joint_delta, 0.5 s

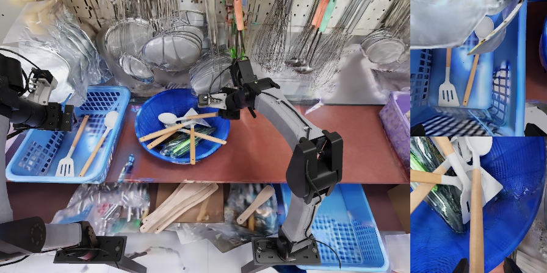R joints 21 107 98 -47 -14 -71, 433 -94 184, 40 43 -81, 89 1 45, 35. L joints 13 76 99 -84 6 12, 276 359 306, 48 2 -87, 0 -100 -3, 92. Camera -119 -38 825, 56 -1 -83, 1 -100 2

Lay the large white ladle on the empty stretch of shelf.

R517526501504524512499
